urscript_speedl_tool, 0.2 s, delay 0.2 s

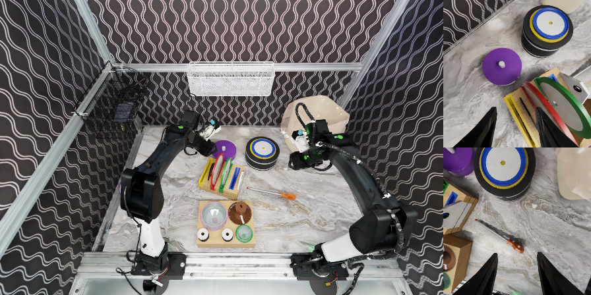R 298 670 459, -16 93 34, 96 7 26, 52. L -55 687 562, 47 80 37, 67 -6 -74, 52. Camera 870, -1 77 63, 100 1 0

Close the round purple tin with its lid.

speedl(in_tool([0.000, 0.000, 0.000, 0.00, 0.00, 0.00]), a=5) # right
rq_move(107) # right
speedl(in_tool([-0.039, -0.059, 0.104, -0.10, 0.05, 0.14]), a=5) # left
rq_move(113) # left
